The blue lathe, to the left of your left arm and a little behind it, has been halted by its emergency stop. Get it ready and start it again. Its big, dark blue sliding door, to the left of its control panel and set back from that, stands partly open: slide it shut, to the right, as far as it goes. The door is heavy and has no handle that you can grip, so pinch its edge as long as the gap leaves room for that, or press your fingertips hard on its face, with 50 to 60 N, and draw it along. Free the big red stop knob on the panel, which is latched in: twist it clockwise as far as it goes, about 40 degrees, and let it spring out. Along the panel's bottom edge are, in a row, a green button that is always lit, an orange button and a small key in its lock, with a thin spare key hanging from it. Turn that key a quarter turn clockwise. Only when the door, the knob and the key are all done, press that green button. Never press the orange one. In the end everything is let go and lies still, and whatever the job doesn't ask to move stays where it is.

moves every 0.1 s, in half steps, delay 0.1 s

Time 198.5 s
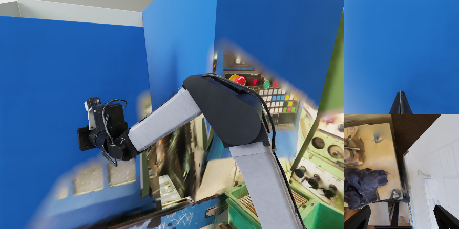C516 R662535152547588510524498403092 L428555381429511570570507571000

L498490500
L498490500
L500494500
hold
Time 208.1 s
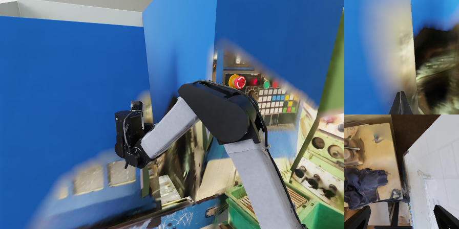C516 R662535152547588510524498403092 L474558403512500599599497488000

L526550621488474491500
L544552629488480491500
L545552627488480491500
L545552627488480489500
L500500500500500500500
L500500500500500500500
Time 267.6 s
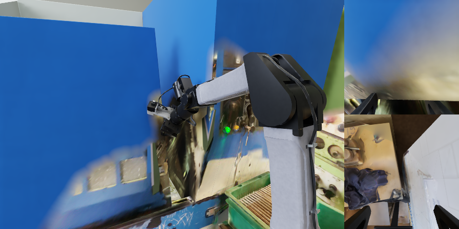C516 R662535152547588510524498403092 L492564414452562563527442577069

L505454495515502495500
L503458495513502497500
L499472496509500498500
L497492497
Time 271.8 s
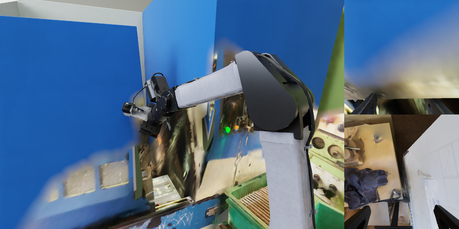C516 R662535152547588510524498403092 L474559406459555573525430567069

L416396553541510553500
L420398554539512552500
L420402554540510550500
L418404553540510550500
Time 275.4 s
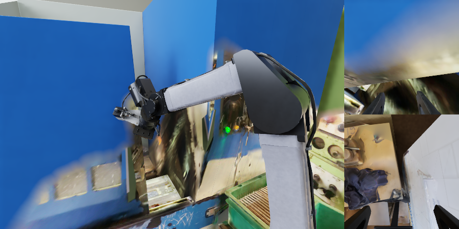C516 R662535152547588510524498403092 L474561401474555579527425561047

L467490503491456541500
L459480499495456542500
L458472496499466533500
L464470494503474523500
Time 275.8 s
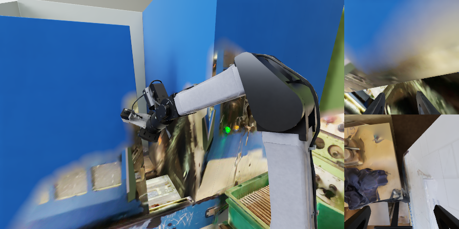C516 R662535152547588510524498403092 L474566402456557569528436571047

L472468496507482516500
L480470499508488512500
L485474501506490510500
L487474501506492510500
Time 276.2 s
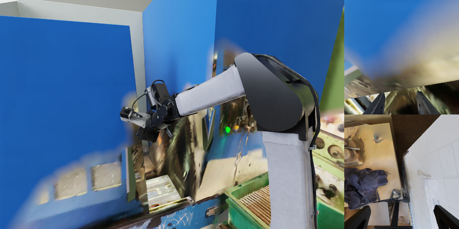C516 R662535152547588510524498403092 L471565401449555566527438573047

L491476502506492508500
L495482503505496505500
L499490504
hold
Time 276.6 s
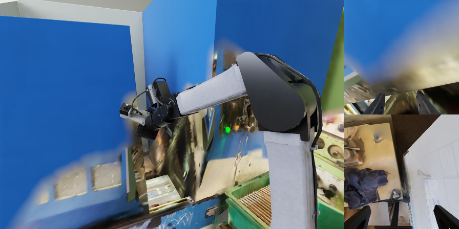C516 R662535152547588510524498403092 L469562401445552565528437573047

hold
L502504500
L502504500
L502504500
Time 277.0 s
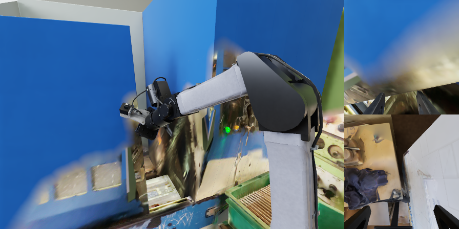C516 R662535152547588510524498403092 L469561401444551565528437573047

L502504500
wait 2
L502504500
hold
L500504508
L501506515
L498506518
L494508519
L495506523502502500500
L497504532504504499500
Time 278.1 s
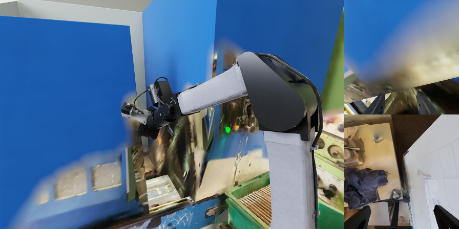C516 R662535152547588510524498403092 L471561402445551566528437572047

L522500558511518498500
L543498582515530497500
L576494606522546495500
L603490622527558492500
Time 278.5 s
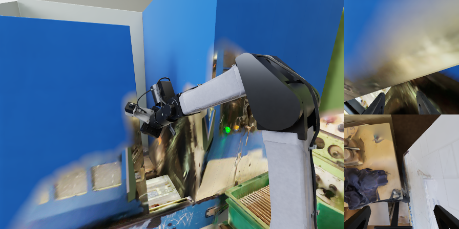C516 R662535152547588510524498403092 L475561408450549572533434568047

L610490609525558489500
L608490592521556488500
L576488552516546475500
L550488522513538462500
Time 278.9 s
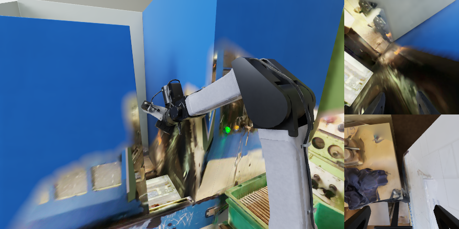C516 R662535152547588510524498403092 L493560422475544586545426550047

L530502505503528470500
L521522497493522484500
L510524500484506509500
L504516509481496529500
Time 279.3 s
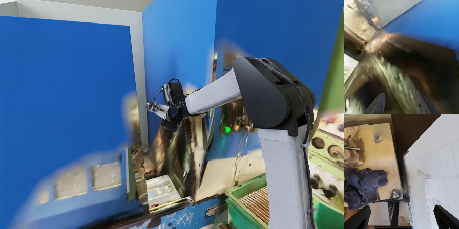C516 R662535152547588510524498403092 L500559423491542590542420542047

L517508508485496511500
L536498506493502486500
L543494510496504483500
L545492517497504487500
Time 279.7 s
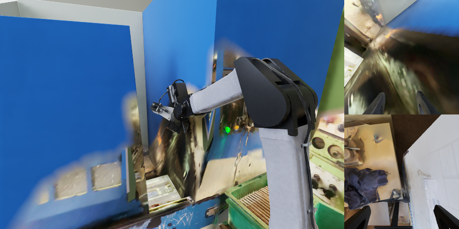C516 R662535152547588510524498403092 L504563424490548587544423547047

L557488521497504487500
L573488529497504485500
L586470544508492492500
L601452560518482500500
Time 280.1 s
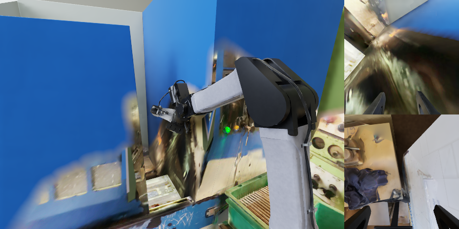C516 R662535152547588510524498403092 L503564424485551585535423553046

L602420556549528503500
L609394552579582504500
L579410530594576493500
L539430501595548481500
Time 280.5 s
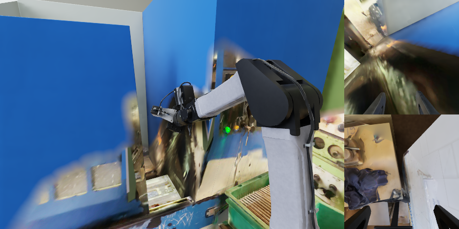C516 R662535152547588510524498403092 L502560426479537590532415542045

L527500492564516453500
L516554493534498432500
L501574496509490445500
L487580495493486466500
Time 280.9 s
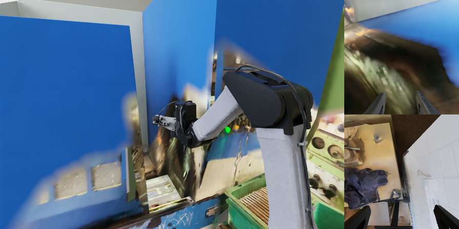C516 R662535152547588510524498403092 L507562424492513599513402514045

L490548498493490486500
L492528500493492496500
L494508492496496499500
L493492484498500502500
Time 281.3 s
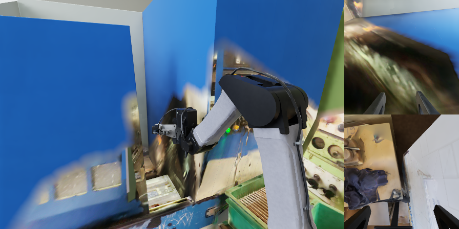C516 R662535152547588510524498403092 L507566424489515598504401515045

L501482476500504500500
L507468469504510499500
L517462471506516499500
L518466473506518499500
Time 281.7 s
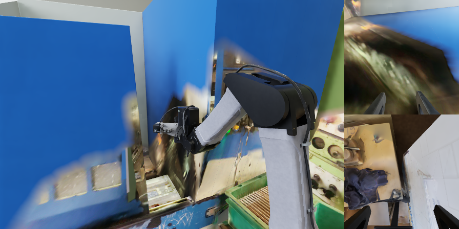C516 R662535152547588510524498403092 L509563421491513599504401514045

L514476474504514499500
L512484474502512498500
L506490466502508498500
L499490461
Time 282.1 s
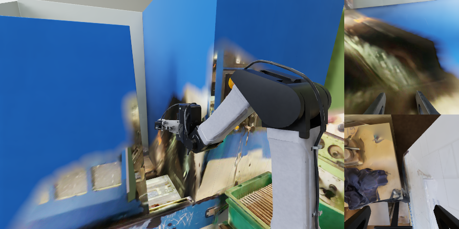C516 R662535152547588510524498403092 L512559418497511599505401511045

L493490468
L492488482
L494490490
L495496493
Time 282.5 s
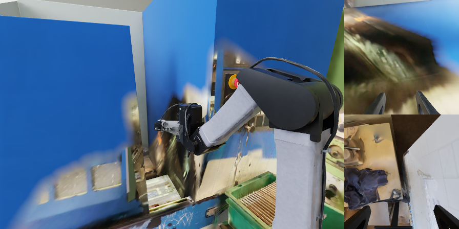C516 R662535152547588510524498403092 L512558414498511599504401511045

L494496492
L494496492
L493496494
L497494497
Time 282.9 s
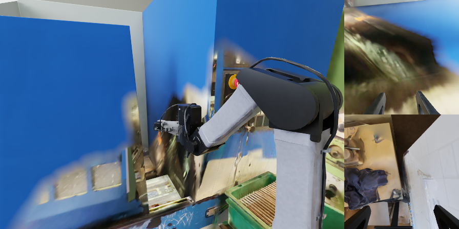C516 R662535152547588510524498403092 L512559414499511599504401511045

L500494498
L500494500
hold
hold
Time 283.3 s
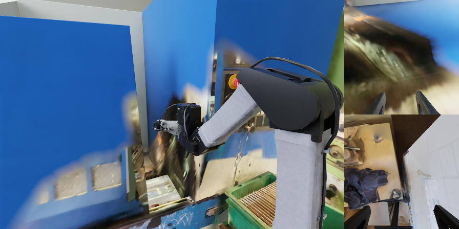C516 R662535152547588510524498403092 L512558414499510599504401510045

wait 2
L484502496492496506506
L471504493485492513506
L449508488473486520500
L433508489463482528500
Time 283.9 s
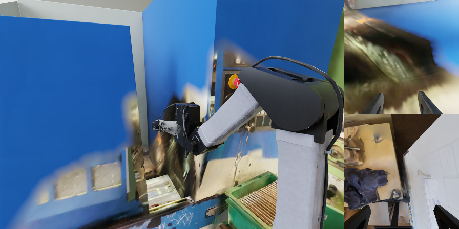C516 R662535152547588510524498403092 L510558412498513599506401513051

L423508488457480533500
L418518483451478534500
L419530477447476533500
L419538475443476532500
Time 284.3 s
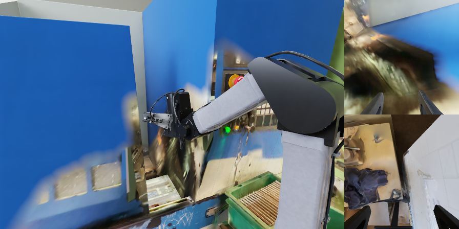C516 R662535152547588510524498403092 L499556411486526596519406528051

L418538473443476532500
L416540471441476532500
L414548470440474531500
L413562470438474531500
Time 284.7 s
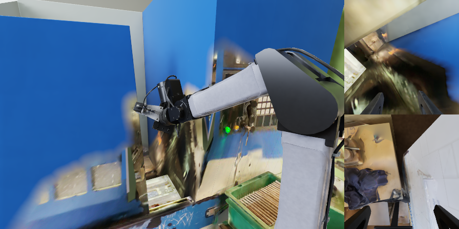C516 R662535152547588510524498403092 L488553408470539587531417547051

L413572470436474528500
L413572468436474527500
L423562468443476524500
L437552471450480519500
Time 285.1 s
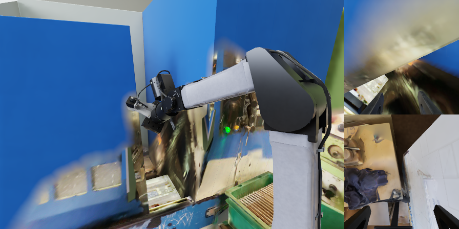C516 R662535152547588510524498403092 L476556405454551573536435567051

L458546478462486512500
L471542483472490506500
L482542488477494501500
L485540493482494500500
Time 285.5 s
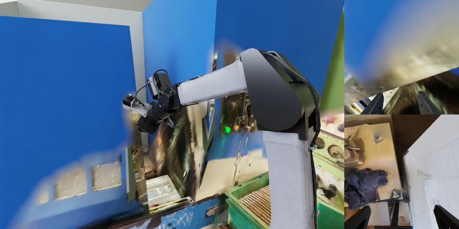C516 R662535152547588510524498403092 L471557403447555565536446576051

L487536495484496500500
L486536497484496498500
L490530498486496499500
L495518497490498498500
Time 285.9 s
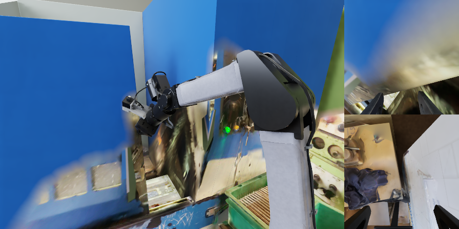C516 R662535152547588510524498403092 L470560402446558561535450579051

L498506498
hold
hold
hold
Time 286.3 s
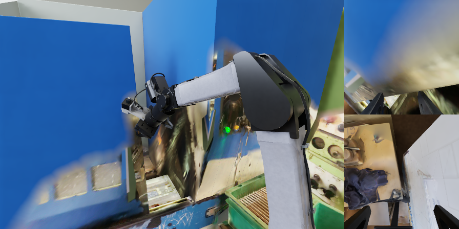C516 R662535152547588510524498403092 L469562402446560559534452581051

hold
L498502508
L494504515
L494504517
L496504516
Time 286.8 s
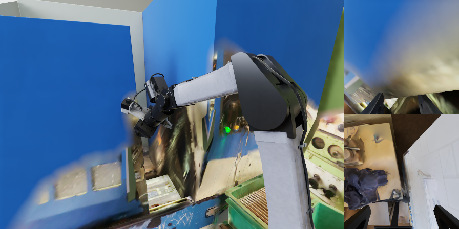C516 R662535152547588510524498403092 L469562403446560559534452581051

L506500520504504501500
L510498527508506502500
L528496556516518500500
L547492582523530499500
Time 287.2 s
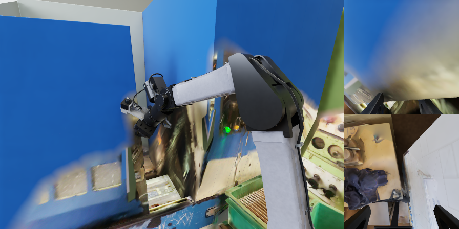C516 R662535152547588510524498403092 L468562403446561558534453581052

L582490615532546495500
L618488650539562492500
L657490665540576485500
L697494680542590477500
L700492675545590463500
L705488670548592450500
L712480665551594446500
L717472662556598443500
L715468670554590461500
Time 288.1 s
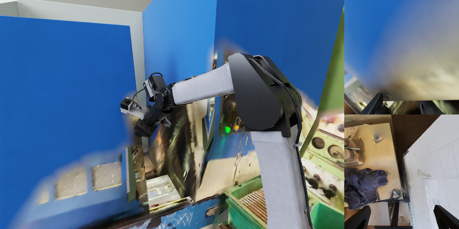C516 R662535152547588510524498403092 L469562404447562558533452581053

L714464678552580479500
L731474676554576471500
L747484675558576460500
L763492671551580454500
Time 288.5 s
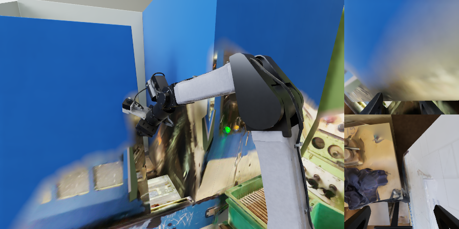C516 R662535152547588510524498403092 L470562405446561557530450582053

L772504665542586452500
L773490671542580458500
L774476675546574461500
L774470675546572468500
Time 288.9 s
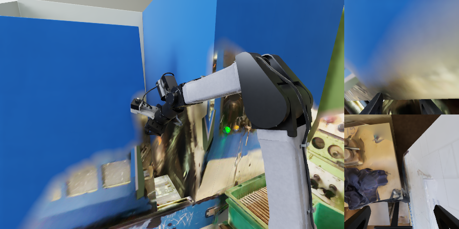C516 R662535152547588510524498403092 L478562408445561557526448581053

L770464675547574474500
L760432674578612473500
L744398671609648472500
L687384635633644475500
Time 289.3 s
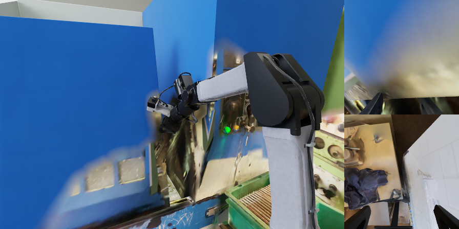C516 R662535152547588510524498403092 L492562413448561560529447580053

L631372600652632481500
L588422584653592457500
L552470569651558432500
L534500559646540427500
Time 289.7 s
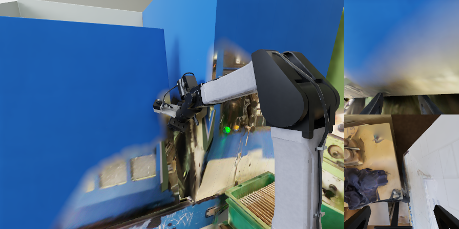C516 R662535152547588510524498403092 L501561416466559573534435568052

L500500500500500500500
L500500500500500500500
L500470508496502509500
L500468508496500509500
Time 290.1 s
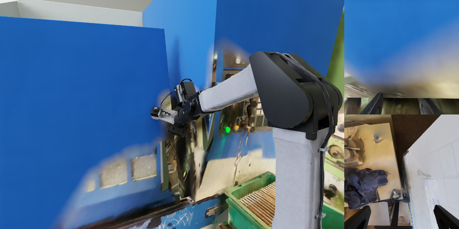C516 R662535152547588510524498403092 L501564415469557576528429565052

L501478506501500506500
L503490505
L505494503
L505494503
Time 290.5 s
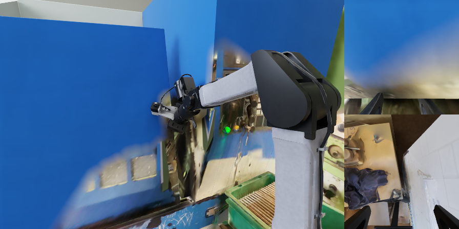C516 R662535152547588510524498403092 L500562416468557575529430565052

L511490486
L520486468
L508484448500502508500
L497478432501506513500
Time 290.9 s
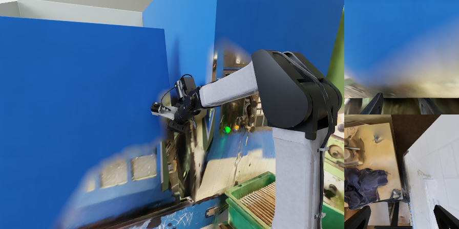C516 R662535152547588510524498403092 L500562414467558575530431566052

L472474436502512527460
L451476444504516538460
L459482464504522546468
L481480483505528550487
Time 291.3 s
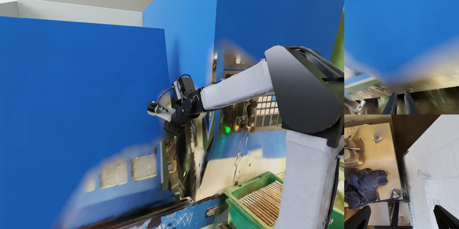C516 R662535152547588510524498403092 L494562405461556573539438568007

L497470497506532553500
L498460500510532556500
L498456500512532556500
L495456497511530558500
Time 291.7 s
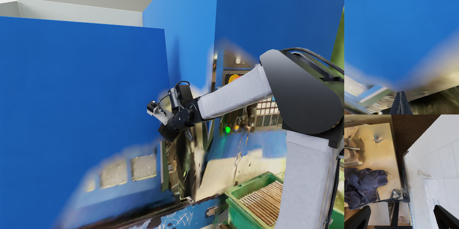C516 R662535152547588510524498403092 L491564404458550576559452564000

L493454496511530558500
L495452497511530558500
L495454497511530558500
L497458495509530559500
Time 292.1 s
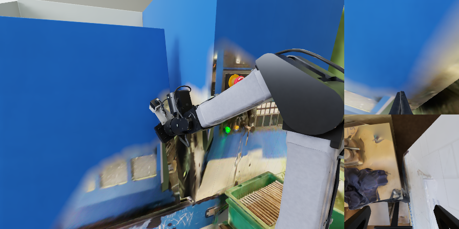C516 R662535152547588510524498403092 L488563404456540581577469557000

L499464496509530558500
L501470496507530557500
L500478508506526545500
L499488522507522532500
